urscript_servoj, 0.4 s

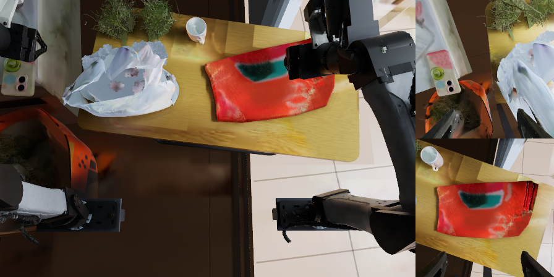R joints 15 82 86 -67 1 3, 323 -230 251, 44 10 -89, 20 -98 -1, 84. L joints 14 92 99 -76 10 24, 349 366 255, 37 -10 -92, -22 -98 1, 70. Camera -2 0 871, 23 -3 -97, 0 -100 3
servoj([0.2531, 1.4326, 1.5007, -1.1692, 0.0135, 0.0484]) # right
rq_move(26) # right
servoj([0.2428, 1.6132, 1.7301, -1.3304, 0.1819, 0.4261]) # left
rq_move(64) # left

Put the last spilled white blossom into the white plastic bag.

servoj([0.2531, 1.4306, 1.4952, -1.1720, 0.0167, 0.0459]) # right
rq_move(25) # right
